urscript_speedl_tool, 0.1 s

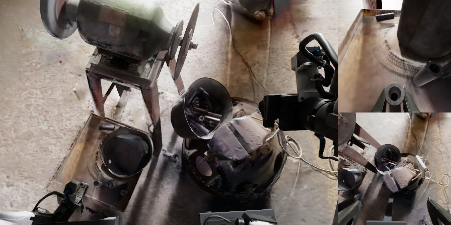R 256 499 193, -4 86 51, 100 1 7, 92. L -314 1056 55, 35 52 78, 92 -2 -39, 20. Camera 1099, 2 94 33, 100 -2 0

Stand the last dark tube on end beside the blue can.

speedl(in_tool([0.000, 0.000, 0.000, 0.00, 0.00, 0.00]), a=5) # right
rq_move(0) # right
speedl(in_tool([0.000, 0.000, 0.000, 0.00, 0.00, 0.00]), a=5) # left
rq_move(255) # left
